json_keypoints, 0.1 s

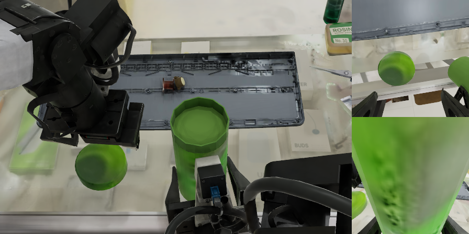R 227 -4 63, 98 18 -5, 18 -98 0, 72. L 259 134 95, 10 -10 -99, -13 -99 9, 86. Camera -110 -21 694, 56 7 -82, 3 -100 -7
{"right": {"points": [109.1, -25.4, 69.3, 219.0, 41.0, 63.2, 235.2, -49.6, 63.4]}, "left": {"points": [246.9, 146.0, 213.8, 252.5, 81.8, 99.6, 266.3, 186.2, 90.6]}}

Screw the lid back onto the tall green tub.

{"right": {"points": [105.6, -23.0, 63.4, 217.0, 36.9, 56.6, 230.6, -43.3, 57.6]}, "left": {"points": [246.9, 156.5, 201.6, 254.9, 93.8, 85.3, 258.6, 204.9, 79.0]}}
